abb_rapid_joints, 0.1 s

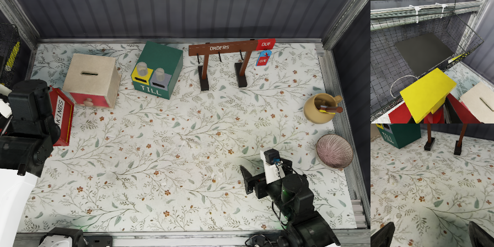R joints 18 22 9 -17 -1 -1, 222 -225 108, 81 30 -51, 34 -94 0, 91. L joints -6 66 68 -35 -51 -32, 322 403 330, 60 71 -36, 78 -62 7, 21. Camera 1 2 928, 40 -1 -92, -1 -100 1
T_ROB_R: MoveAbsJ [17.6,22.2,9.3,-17.1,-0.5,-1.0], vmax, fine, tool0;
T_ROB_R: g_MoveTo 91.1;
T_ROB_L: MoveAbsJ [-6.4,66.5,67.7,-35.4,-50.5,-32.4], vmax, fine, tool0;
T_ROB_L: g_MoveTo 20.6;

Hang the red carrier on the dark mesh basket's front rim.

T_ROB_R: g_MoveTo 91.4;
T_ROB_L: MoveAbsJ [-3.5,66.0,67.2,-34.5,-47.0,-30.9], vmax, fine, tool0;
T_ROB_L: g_MoveTo 0.0;
